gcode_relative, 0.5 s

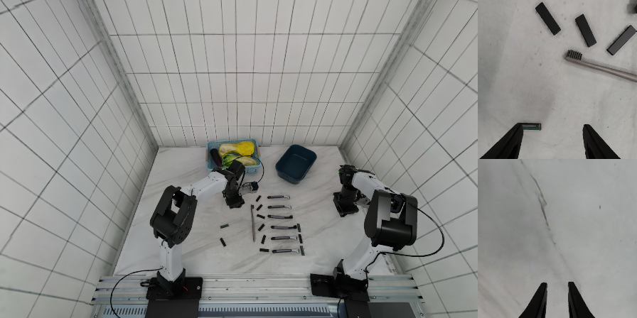R 280 -397 51, -13 -14 -98, -99 -4 14, 22. L 337 73 67, 12 -23 -97, -96 -29 -5, 57. Camera -118 61 892, 65 0 -76, 0 -100 -1

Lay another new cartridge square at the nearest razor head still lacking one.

T1 G91 G1 X0.0 Y0.0 Z0.0 A0.0 B0.0 C0.0 S21.6
T2 G91 G1 X11.6 Y35.2 Z-9.0 A0.5 B-0.6 C1.9 S57.2
